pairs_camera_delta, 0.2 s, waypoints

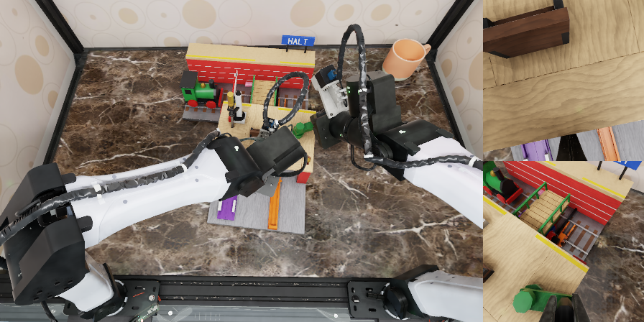R 171 -96 643, -29 -28 92, 89 -43 15, 15. L 36 26 658, 13 2 99, 93 33 -13, 0. Camera 702, -3 -43 -90

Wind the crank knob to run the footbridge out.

R: position x=+1 y=+0 z=+2 rotation rx=-1.1 ry=+0.5 rz=-0.2 grip=-3 | L: position x=+11 y=-19 z=-6 rotation rx=+2.4 ry=+3.0 rz=-1.5 grip=+1
